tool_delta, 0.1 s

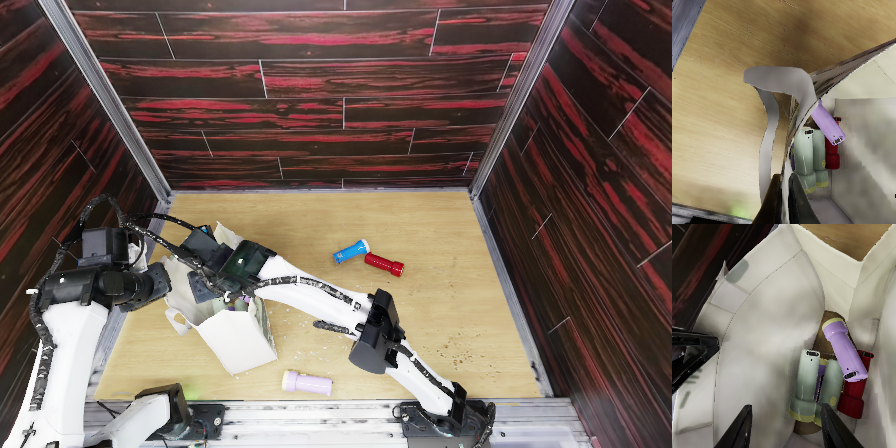R -288 648 352, -55 78 31, 77 32 56, 48. L -387 652 348, 3 88 48, 90 -23 37, 4. Camera 886, -1 78 63, 100 1 0

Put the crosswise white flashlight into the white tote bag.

R488493414496510476501 L500500500500500500496
